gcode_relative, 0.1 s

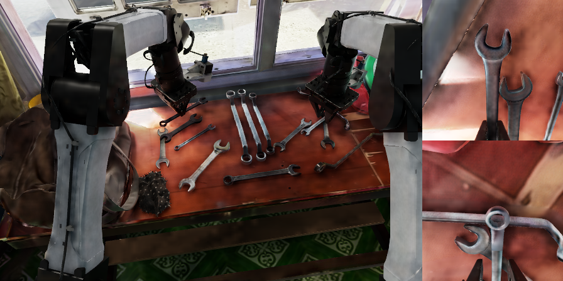R 476 -211 19, 6 -5 -100, -75 -67 -1, 25. L 465 151 36, 6 -6 -100, -68 -73 1, 9. Camera -80 0 553, 65 9 -75, 9 -100 -5

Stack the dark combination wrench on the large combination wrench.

T1 G91 G1 X0.0 Y0.0 Z0.0 A0.0 B0.0 C0.0 S25.0
T2 G91 G1 X-7.8 Y-7.9 Z5.9 A0.0 B0.0 C-1.4 S0.0
